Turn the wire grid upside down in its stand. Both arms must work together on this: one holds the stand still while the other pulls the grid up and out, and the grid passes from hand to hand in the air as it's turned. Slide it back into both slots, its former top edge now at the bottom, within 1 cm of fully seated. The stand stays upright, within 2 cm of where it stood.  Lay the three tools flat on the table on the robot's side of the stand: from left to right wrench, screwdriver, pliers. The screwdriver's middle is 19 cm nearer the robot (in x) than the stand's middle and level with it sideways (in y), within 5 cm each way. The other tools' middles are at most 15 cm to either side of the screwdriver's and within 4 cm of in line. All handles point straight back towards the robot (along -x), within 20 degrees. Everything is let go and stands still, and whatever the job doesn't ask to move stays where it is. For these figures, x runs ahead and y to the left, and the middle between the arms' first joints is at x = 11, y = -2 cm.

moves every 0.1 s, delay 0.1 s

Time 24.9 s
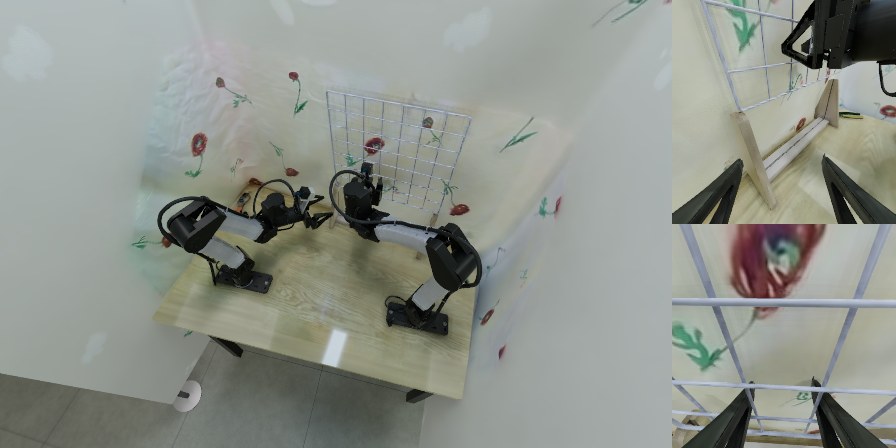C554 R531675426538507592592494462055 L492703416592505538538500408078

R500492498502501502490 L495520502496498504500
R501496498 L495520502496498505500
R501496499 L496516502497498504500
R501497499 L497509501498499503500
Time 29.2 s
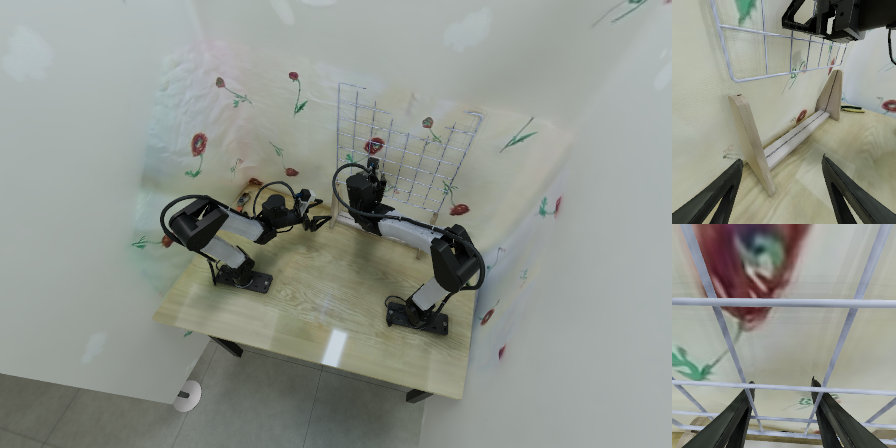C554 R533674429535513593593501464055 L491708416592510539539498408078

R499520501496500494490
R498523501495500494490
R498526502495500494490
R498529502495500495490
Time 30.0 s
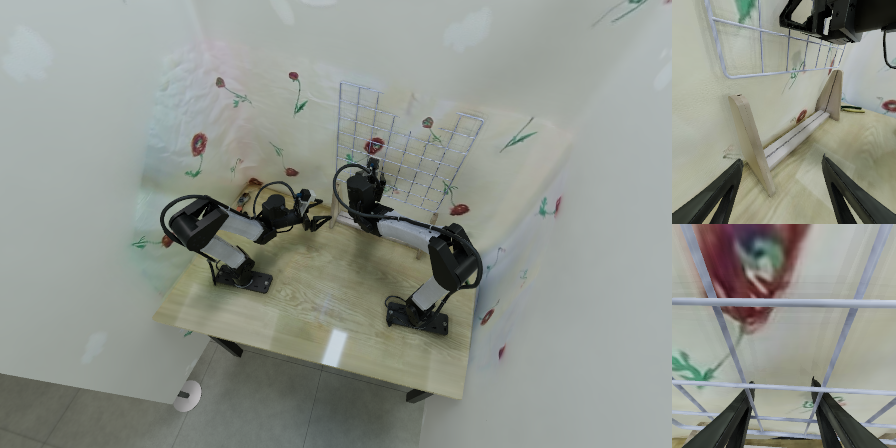C554 R533675429535511593593504464055 L491708416592510539539498408078

R500531500495499496490
R499528500495499496490
R499527500495499496490
R499527500494499496490
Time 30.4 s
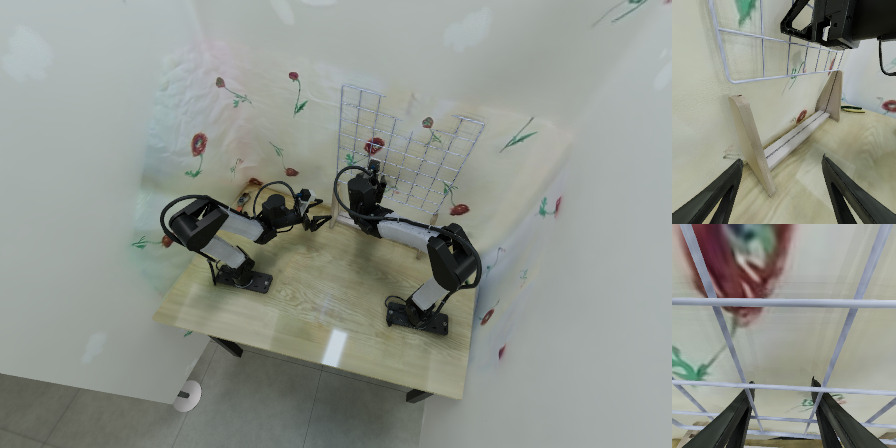C554 R533676429536510593593505464055 L491708416592510539539498408078

R499526500494499496490
R499526500494499495490
R498522500495499496490
R499514500497499497490
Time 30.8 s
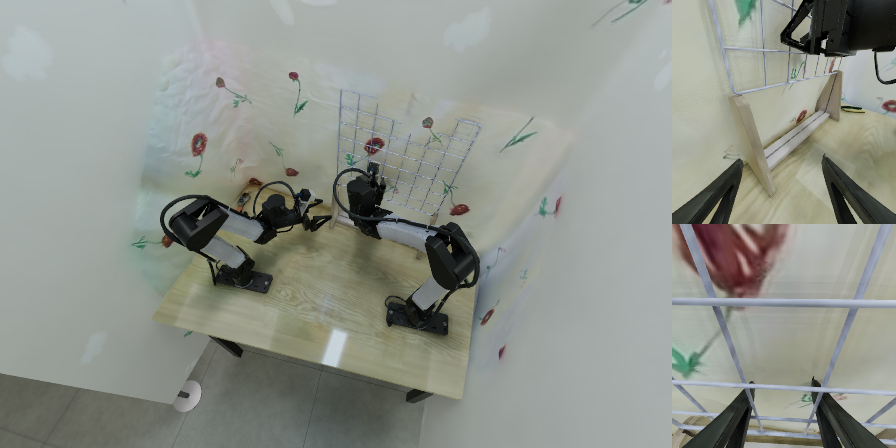C554 R533681429536513593593502464055 L491708416592510539539498408078

R500504500
hold
hold
hold
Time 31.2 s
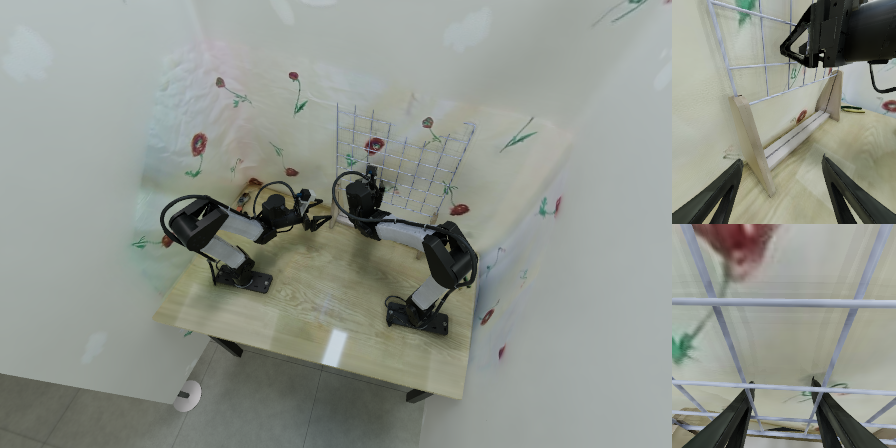C554 R533683429535514593594499465055 L491708416592510539539498408078

R500502500
R500505499
R501509499
R500511500
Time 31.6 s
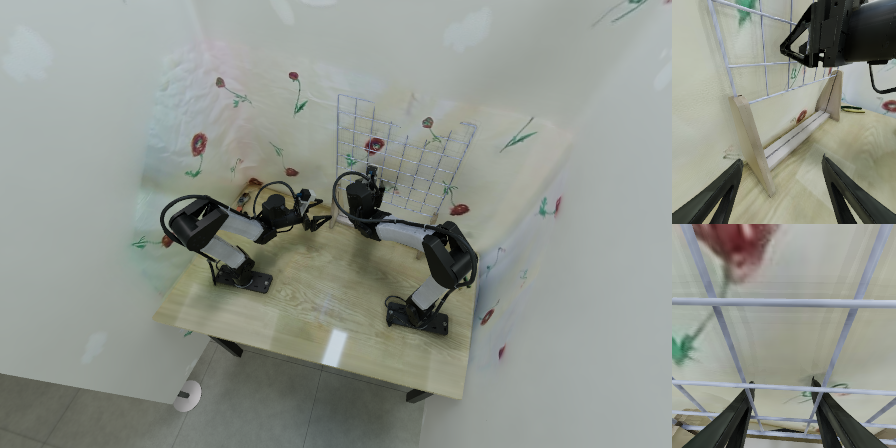C554 R533683429535513593594500465055 L491708416592510539539498408078

R500511500
R500511500
R500511499
R500511500
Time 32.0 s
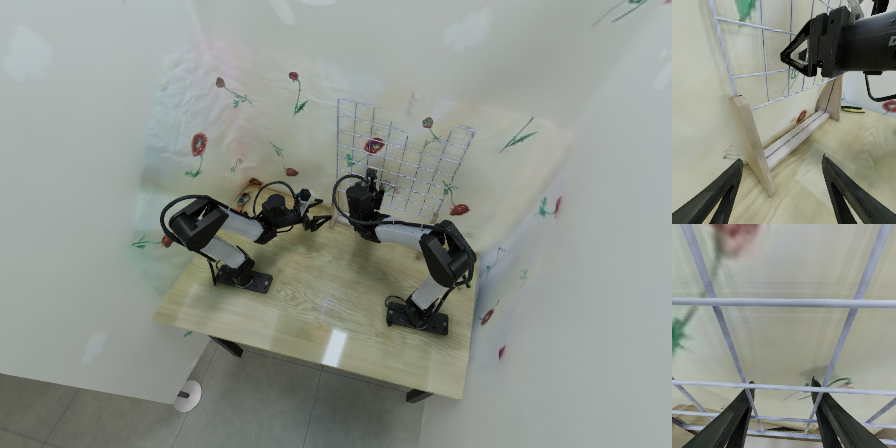C554 R533686429535513593594500465055 L491708416592510539539498408078

R500511500
R500511500
R500511499
R500511499
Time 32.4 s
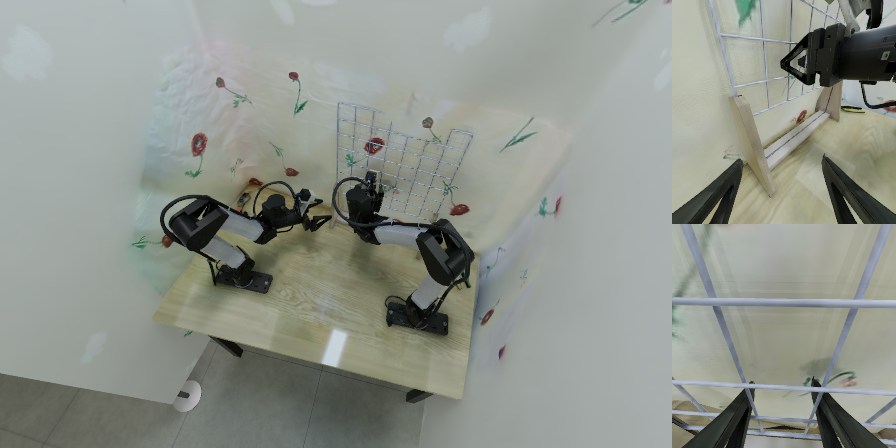C554 R533689429535513593594500465055 L491708416592510539539498408078

R500511499
R500511500
R500511500
R500511499
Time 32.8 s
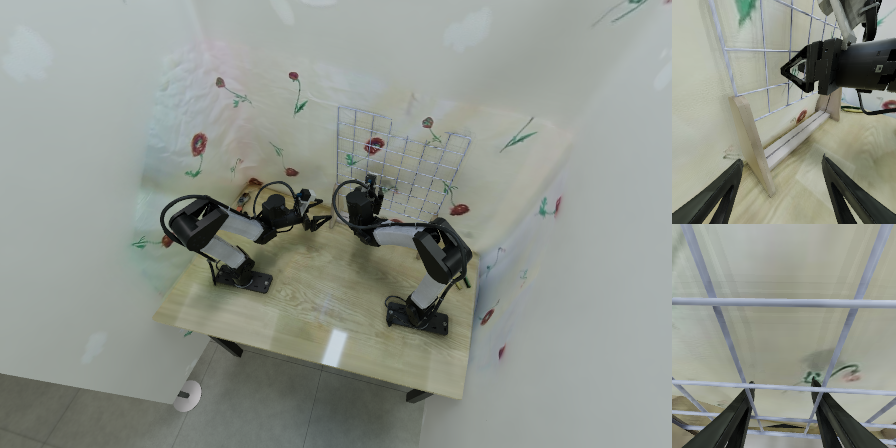C554 R533693429535513593594500465055 L491708416592510539539498408078

R500511499
R500511499
R500511499
R500511499
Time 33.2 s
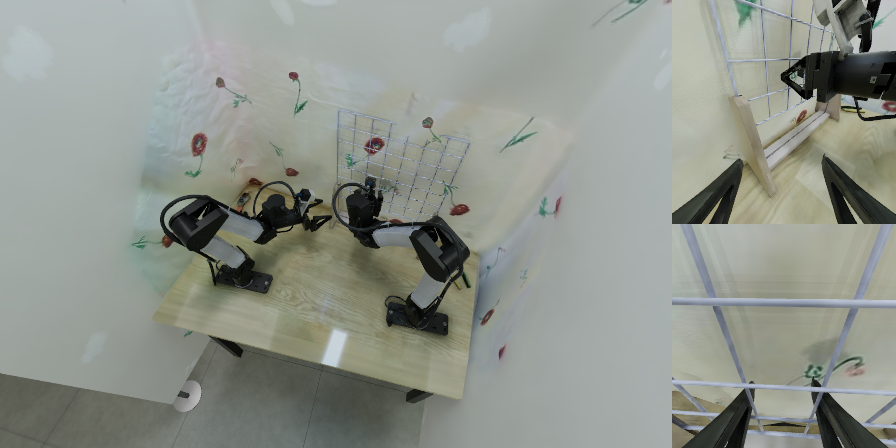C554 R533695429535513593594500465055 L491708416592510539539498408078

R500511499
R500511500
R500511499
R500511499
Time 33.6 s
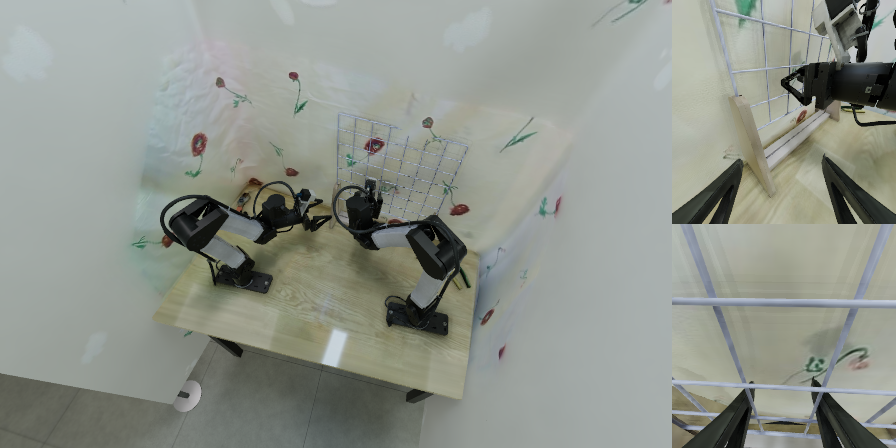C554 R533698429535513593594500465055 L491708416592510539539498408078

R500511499
R500512499
R500512499
R500512499
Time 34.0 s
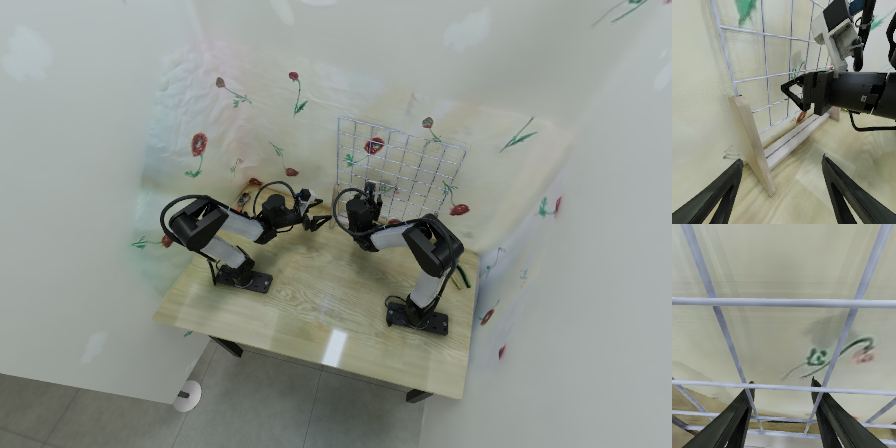C554 R533701429535513593594500465055 L491708416592510539539498408078

R499511499
R500511499
R500511499
R500512499
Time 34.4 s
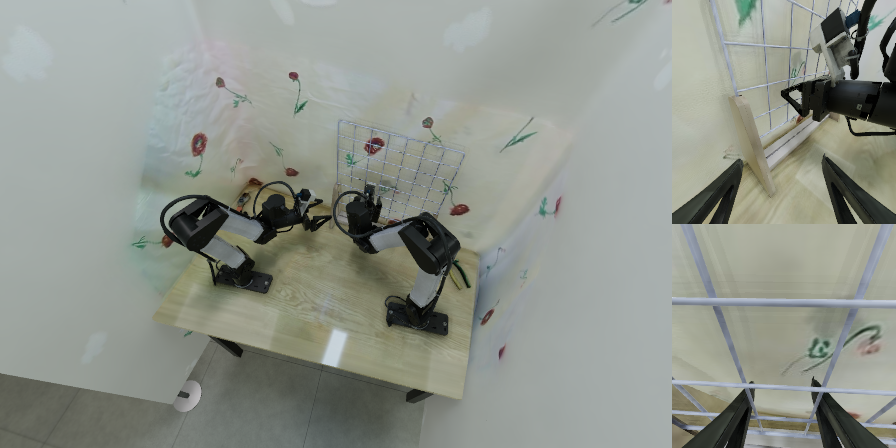C554 R533704429535513593594500465055 L491708416592510539539498408078

R500512499
R500512499
R500511499
R500511499
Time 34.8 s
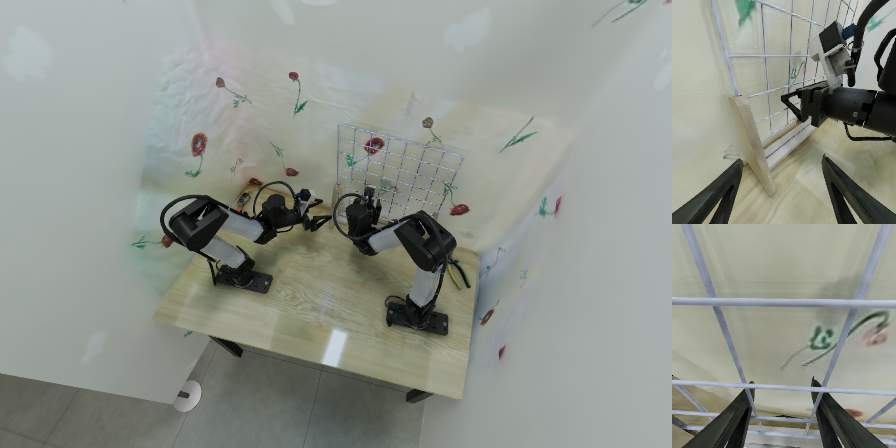C554 R533707429535513593594500465055 L491708416592510539539498408078

R500512498
R500512498
R500512498
R499512499
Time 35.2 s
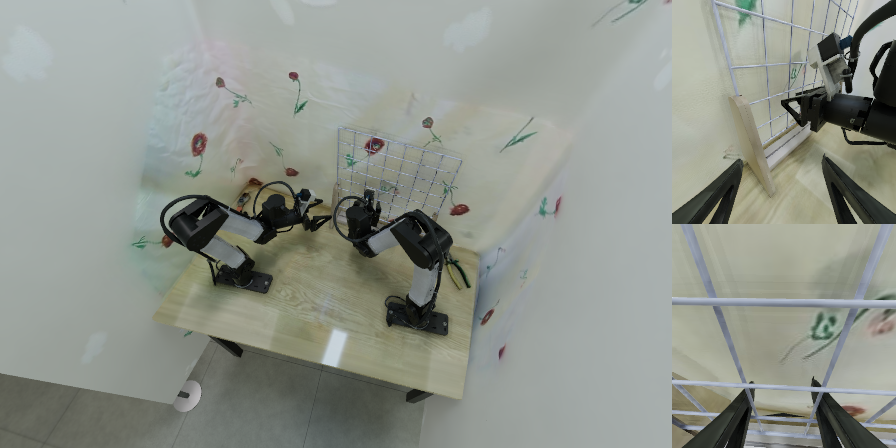C554 R533710429535513593594500465055 L491708416592510539539498408078

R499512499
R500512498
R500512498
R500511498
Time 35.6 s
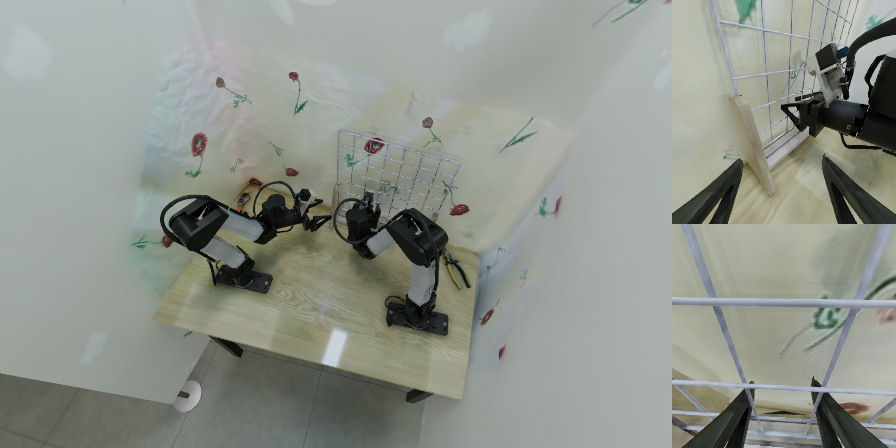C554 R533713429535513593594500465055 L491708416592510539539498408078

R500511498
R500512498
R499512498
R499513498
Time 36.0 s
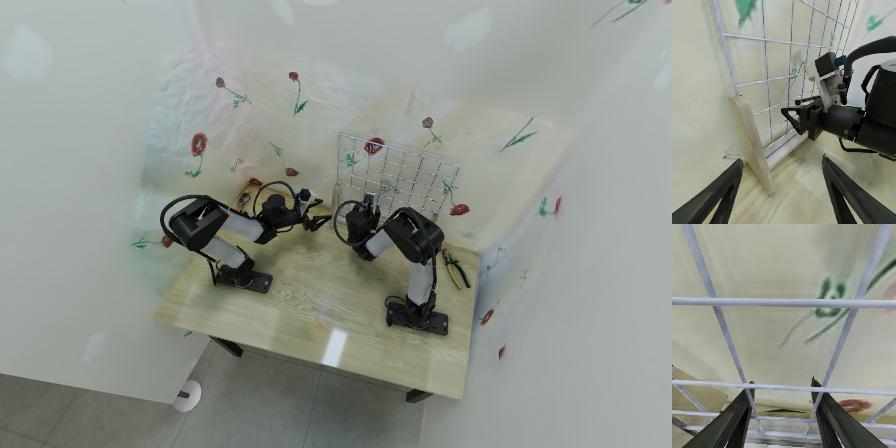C554 R533716429535513593594501465055 L491708416592510539539498408078

R500512498
R500512498
R500512498
R500512498
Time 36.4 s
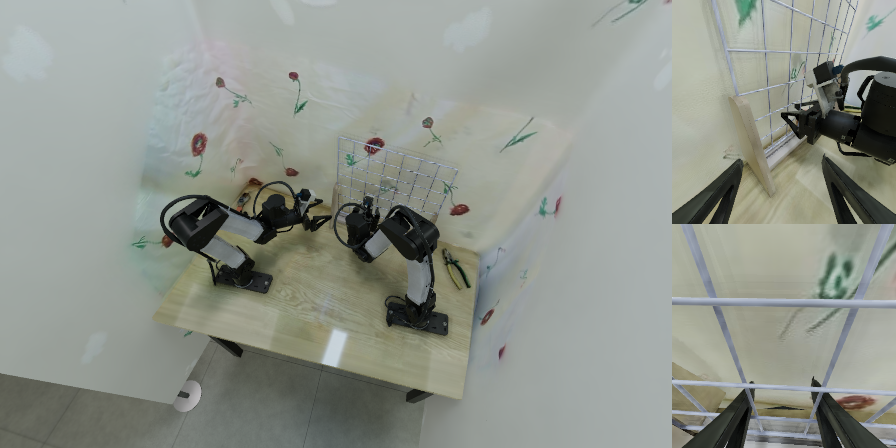C554 R533719429535513593594501465055 L491708416592510539539498408078

R500512498
R500512498
R500512498
R500509498
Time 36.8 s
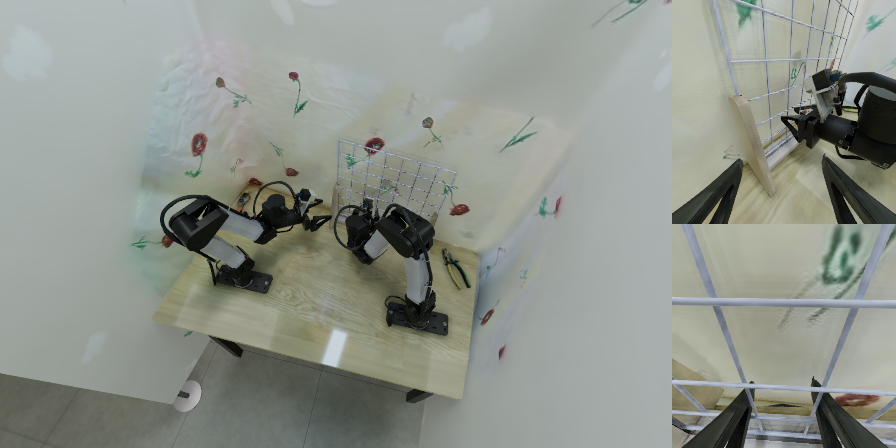C554 R533722429535513593594500465055 L491708416592510539539498408078

R500506497
R500504497
R500504498
R500503498
R500503498
R500503498
R501503499
R501502499
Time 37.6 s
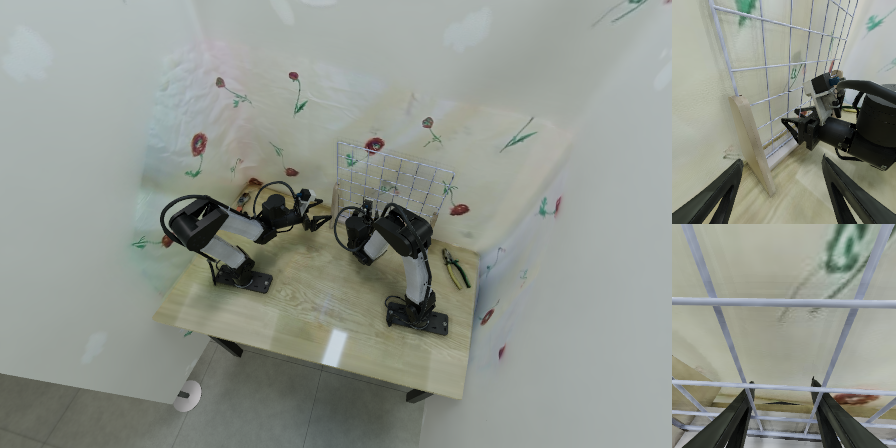C554 R533723429535513593594499465055 L491708416592510539539498408078

R501502499
R501502499
R501502499
R501502499
R501502499
R501502499
R501502499
R501502499
R501502499
hold
R501502499
R500500500
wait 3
R500500500500500500524 L495503504499498501480
R500500500500500500524 L491506509497496503480
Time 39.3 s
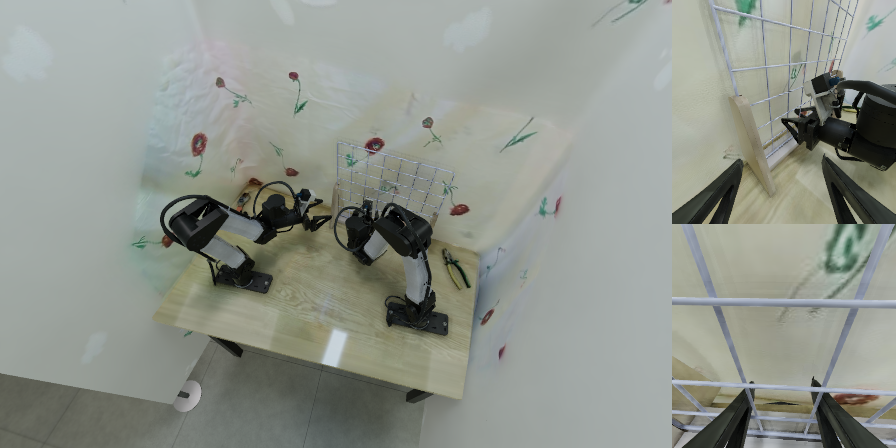C554 R533723429535513593593499464056 L491708416591510539540498408073

R499499498500500500520 L482512518494492506490
R495497497 L477512524492490507500
R494496496499498498500 L480506522494491505500
R490493488500497498500 L479504521495492504500
